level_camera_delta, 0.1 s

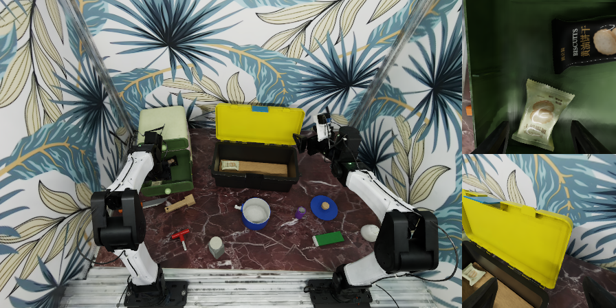R 290 627 593, -42 25 87, 90 0 44, 89. L -290 788 484, -18 96 21, 96 12 25, 63. Camera 904, 1 79 61, 100 -1 0

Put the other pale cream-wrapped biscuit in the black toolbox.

R500500500500500500500 L500515503506501501501
